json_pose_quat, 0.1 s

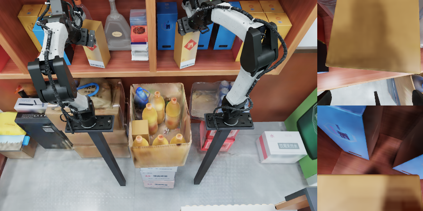R 370 -136 209, 57 22 -79, 35 -94 0, 78. L 304 327 208, 60 -11 -79, -18 -98 1, 94. Camera -482 6 868, 55 0 -84, -2 -100 -1
{"right": {"position": [0.370, -0.136, 0.209], "rotation": [0.058, -0.931, -0.169, -0.317], "gripper": 0.078}, "left": {"position": [0.304, 0.327, 0.208], "rotation": [0.032, 0.942, -0.082, 0.324], "gripper": 0.094}}

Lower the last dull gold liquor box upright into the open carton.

{"right": {"position": [0.373, -0.135, 0.242], "rotation": [0.069, -0.915, -0.163, -0.362], "gripper": 0.037}, "left": {"rotation": [0.032, 0.942, -0.081, 0.323]}}
